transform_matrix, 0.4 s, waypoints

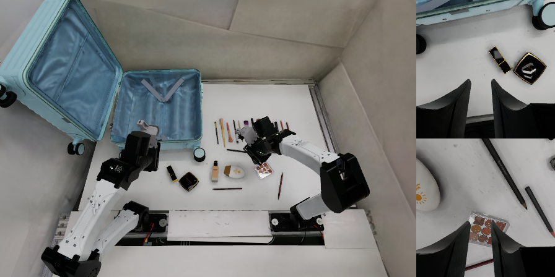R 256 -170 62, 25 27 -93, 74 -67 0, 28. L 198 248 189, 66 -11 -74, -18 -98 -1, 28. Camera -168 40 965, 51 0 -86, -1 -100 0
right matrix: 0.621 0.743 0.250 0.256 0.691 -0.670 0.272 -0.170 0.370 0.003 -0.929 0.062; gripper: 0.028
left matrix: 0.729 -0.180 0.660 0.198 -0.140 -0.984 -0.113 0.248 0.670 -0.010 -0.743 0.189; gripper: 0.028

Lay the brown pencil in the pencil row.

right matrix: 0.154 0.986 0.056 0.171 0.900 -0.163 0.405 -0.072 0.408 -0.012 -0.913 0.069
left matrix: 0.729 -0.180 0.660 0.198 -0.141 -0.984 -0.113 0.248 0.669 -0.011 -0.743 0.189
